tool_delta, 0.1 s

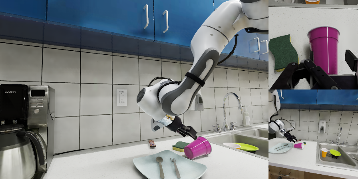R 271 181 675, 72 59 37, 46 0 -89, 62. Camera 417, 0 -8 100, 100 2 0

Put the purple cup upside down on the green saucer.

R486500519499500501501
